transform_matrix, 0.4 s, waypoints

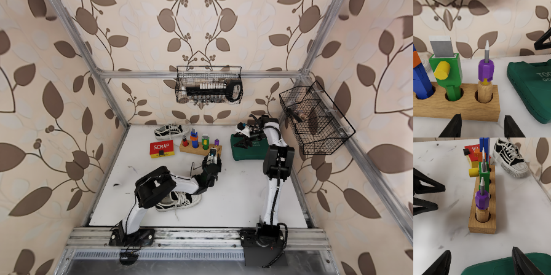R 472 -213 157, 10 85 -52, 99 -13 -2, 68. L 391 -85 123, 97 -16 -18, -17 -99 0, 44. Camera -123 -57 912, 63 1 -77, 1 -100 -1
right matrix: 0.078 0.992 0.100 0.472 0.511 -0.125 0.850 -0.213 0.856 -0.015 -0.517 0.157; gripper: 0.068
left matrix: 0.177 -0.166 0.970 0.391 -0.028 -0.986 -0.164 -0.085 0.984 0.001 -0.179 0.123; gripper: 0.044

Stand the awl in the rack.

done
